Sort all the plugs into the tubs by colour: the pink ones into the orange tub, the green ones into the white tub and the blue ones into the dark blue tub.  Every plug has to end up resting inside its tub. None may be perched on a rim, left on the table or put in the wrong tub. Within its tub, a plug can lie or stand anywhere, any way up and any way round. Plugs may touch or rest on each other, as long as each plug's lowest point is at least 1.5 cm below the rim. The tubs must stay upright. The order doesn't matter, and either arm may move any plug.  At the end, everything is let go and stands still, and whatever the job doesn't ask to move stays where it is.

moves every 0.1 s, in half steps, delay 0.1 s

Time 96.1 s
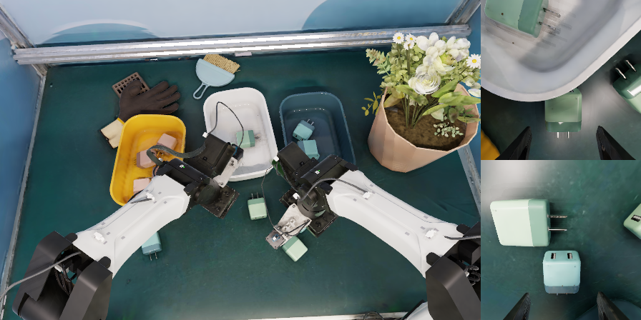C568 R534701294500600499432501573063 L485702307515597520582500443062

hold
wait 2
R502520500 L502514500500496500500
R502538502 L504530502500494500500
R502554502 L506546504500494500500
R500562504 L506552508
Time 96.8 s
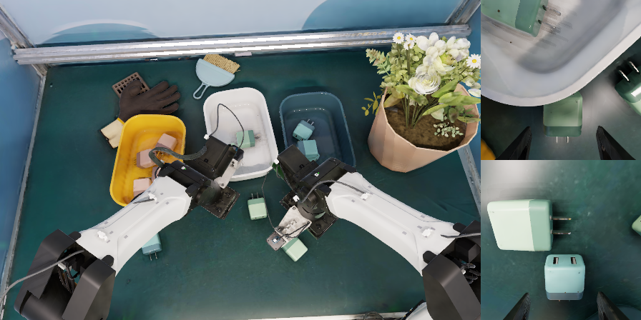C568 R535704293501600499432502573063 L485705307514597521583500444062

R496552508 L507542512
R494540510 L507528514
R493526512 L507514514
R496518508 L506508510
R498512506502500502463 L504504508502498498463
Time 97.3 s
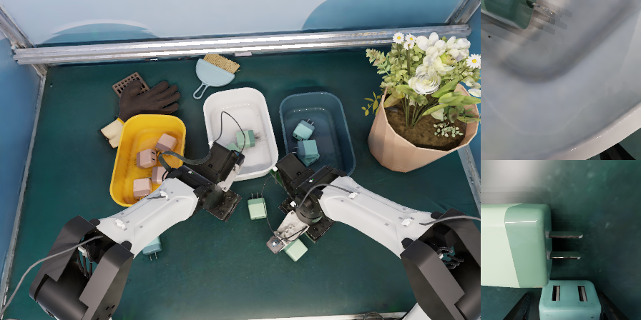C568 R535713293501600498432502573063 L486712308514597520584500445062

R500512504500500500463 L502504504502498500463
R502512498498500498480 L500504500500498500480
R504512496496500498485 L500506498498500500484
R504512496496500498485 L500506498498500500484
R504512496496500498485 L500506498498500500484
R504498496 L500494498
R504486496 L502482498
R504456496 L500456494
R504428496 L498430492
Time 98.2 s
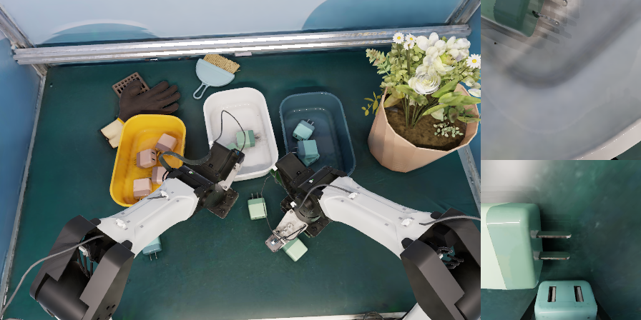C568 R534713294500600500431500573041 L486712308513597522584501446042

R502404500 L496406492
R500390502 L496386494
R504404498 L498396494504500496490
R506424494 L496416492
R510452490 L494448490
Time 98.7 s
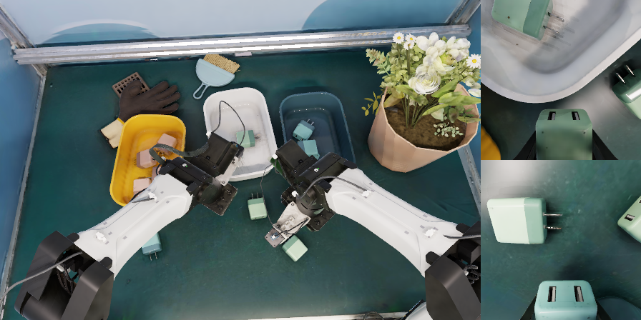C568 R534699295500600500431500573041 L486700308513597521584501446042

R508468492 L496464492
R504472496 L498468496
R500472502 L502466502504500496490
R500472504 L504466504506500494490
R498472504506502504490 L504464506506500494490
